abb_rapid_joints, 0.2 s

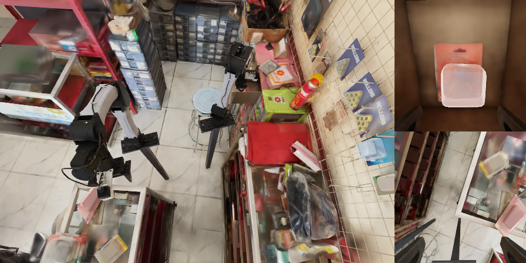R joints -13 76 99 -85 -5 -11, 271 -276 594, 46 -1 -89, -2 -100 0, 92. L joints 138 113 63 -34 12 64, -241 485 256, 6 20 -98, 96 -29 0, 91. Camera 466 -26 1313, -39 11 -91, 28 96 0
T_ROB_R: MoveAbsJ [-13.3,76.0,99.4,-85.3,-5.2,-11.0], vmax, fine, tool0;
T_ROB_R: g_MoveTo 92.0;
T_ROB_L: MoveAbsJ [138.0,113.4,63.3,-33.8,11.7,64.2], vmax, fine, tool0;
T_ROB_L: g_MoveTo 90.7;

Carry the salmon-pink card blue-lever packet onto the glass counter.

T_ROB_L: MoveAbsJ [137.0,117.2,62.7,-30.4,9.5,62.3], vmax, fine, tool0;
T_ROB_L: g_MoveTo 91.8;
